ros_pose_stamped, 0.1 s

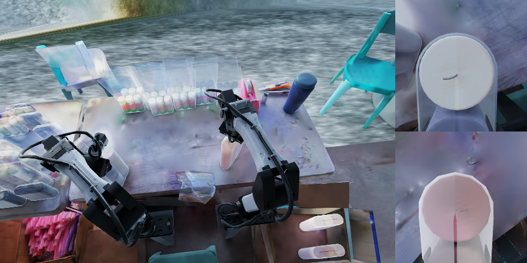R 276 -186 185, 21 -17 -96, -65 -76 -1, 48. L 208 333 176, 31 -14 -94, -35 -94 2, 48. Camera -148 -11 941, 52 -3 -85, -10 -99 -3
right_pose: {position: {x: 0.2759, y: -0.1856, z: 0.1849}, orientation: {x: 0.928, y: -0.345, z: 0.130, w: 0.045}}
right_gripper: {position: 0.0477}
left_pose: {position: {x: 0.2077, y: 0.3333, z: 0.1755}, orientation: {x: 0.970, y: -0.174, z: 0.167, w: 0.040}}
left_gripper: {position: 0.0483}

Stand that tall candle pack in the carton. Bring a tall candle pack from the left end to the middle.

right_pose: {position: {x: 0.2717, y: -0.1888, z: 0.2036}, orientation: {x: 0.931, y: -0.341, z: 0.119, w: 0.049}}
right_gripper: {position: 0.0030}
left_pose: {position: {x: 0.2094, y: 0.3335, z: 0.1978}, orientation: {x: 0.970, y: -0.174, z: 0.167, w: 0.040}}
left_gripper: {position: 0.0053}
